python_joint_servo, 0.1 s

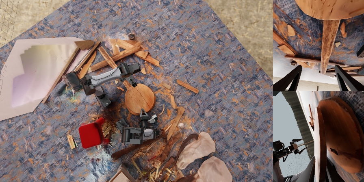R joints -40 92 28 -58 -69 -19, 196 -131 84, 46 84 -29, -36 -12 -92, 21. L joints -12 84 76 -78 -12 77, 260 163 167, 9 20 -98, -100 -1 -9, 80. Camera 124 -163 1418, 10 14 -99, 81 -59 0
right.servo_j([-0.694, 1.597, 0.497, -1.020, -1.209, -0.324])
right.gripper.move(0.021)
left.servo_j([-0.215, 1.473, 1.319, -1.360, -0.203, 1.344])
left.gripper.move(0.080)

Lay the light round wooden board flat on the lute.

right.servo_j([-0.653, 1.493, 0.447, -0.738, -1.005, -0.223])
right.gripper.move(0.026)
left.servo_j([-0.215, 1.473, 1.319, -1.362, -0.203, 1.344])
